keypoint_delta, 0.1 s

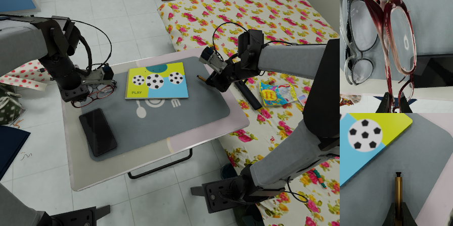R 202 538 376, -40 87 29, 59 0 81, 10. L -230 509 268, -1 100 -2, 46 -1 -89, 15. Camera 569, 9 91 40, 100 -10 0

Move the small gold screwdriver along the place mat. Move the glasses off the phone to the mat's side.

R503510493505501502499502492 L494524508493500504508500499
